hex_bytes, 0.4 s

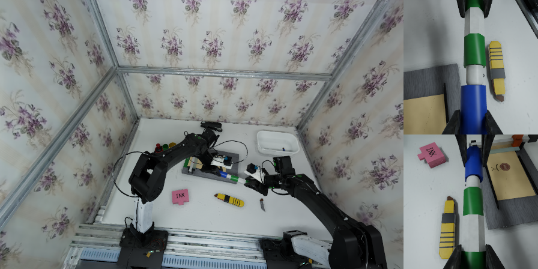R 223 754 355, -70 66 28, 37 0 93, 24. L 95 757 407, 59 77 -23, -36 0 -93, 26. Camera 889, 1 76 65, 100 -1 0

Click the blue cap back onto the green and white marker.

8007FC800809800802DB581E7FD8197F6805818CAB
